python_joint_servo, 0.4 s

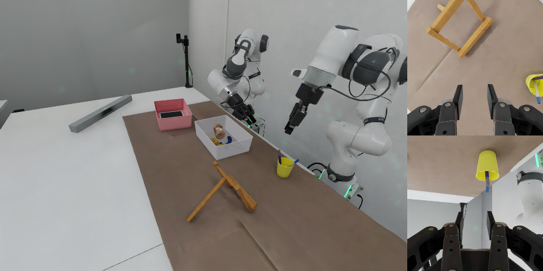R joints 20 1 17 -119 70 122 69, 380 110 241, -24 82 -53, -95 -30 -3, 35. L joints 13 -36 -13 -127 -14 110 55, 442 383 354, 31 -7 -95, -71 -68 -19, 34. Camera 1005 826 727, -38 -76 -53, -90 44 0
right.servo_j([0.349, 0.022, 0.295, -2.084, 1.224, 2.128, 1.207])
right.gripper.move(0.035)
left.servo_j([0.221, -0.633, -0.223, -2.220, -0.242, 1.918, 0.954])
left.gripper.move(0.034)

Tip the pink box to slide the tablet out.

right.servo_j([0.275, -0.093, 0.219, -2.187, 1.140, 2.052, 1.235])
left.gripper.move(0.035)
